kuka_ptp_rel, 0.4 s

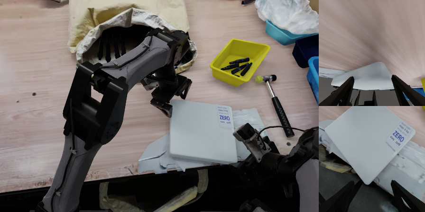R joints -39 61 27 -50 -34 -78, 179 -246 46, 41 39 -82, 66 -75 -3, 81. L joints -33 136 117 -72 21 -87, 351 -63 37, -22 -27 -94, 81 -58 -3, 82. Camera -8 0 698, 47 -2 -88, 0 -100 2

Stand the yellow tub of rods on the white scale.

R: PTP_REL {A1 -0.01, A2 0.39, A3 0.27, A4 -0.05, A5 0.14, A6 -0.17}
R: GRIP(81.8)
L: PTP_REL {A1 -0.06, A2 0.02, A3 0.03, A4 -0.01, A5 0.56, A6 0.14}
L: GRIP(82.3)
